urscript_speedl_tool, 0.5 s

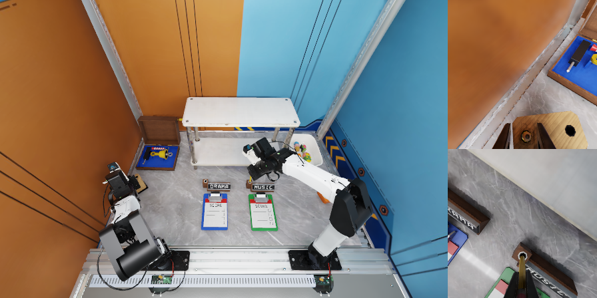R 142 723 483, -25 89 38, 82 -1 57, 8. L -449 745 441, -49 54 68, 81 0 59, 26. Camera 863, 1 76 65, 100 -1 0

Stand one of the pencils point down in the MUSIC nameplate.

speedl(in_tool([-0.011, 0.000, 0.021, 0.00, 0.00, 0.00]), a=5) # right
rq_move(255) # right
speedl(in_tool([0.000, 0.000, 0.000, 0.00, 0.00, 0.00]), a=5) # left
rq_move(186) # left
